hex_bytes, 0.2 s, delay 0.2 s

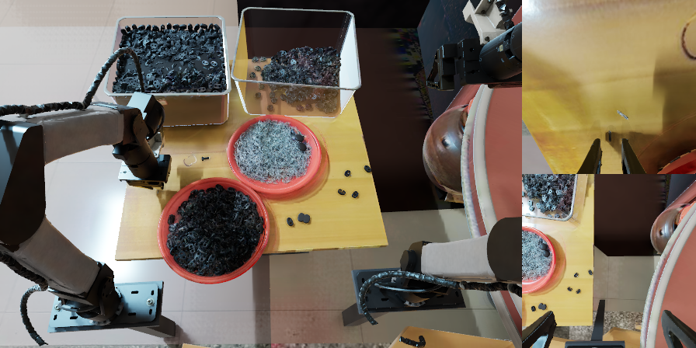R 331 400 411, -2 89 46, 100 -1 6, 93. L -243 690 367, 0 100 2, 100 0 -4, 20. Camera 714, 0 87 50, 100 0 0

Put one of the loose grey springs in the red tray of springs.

8008008008008008000007FD8017FE8018077FFC9D
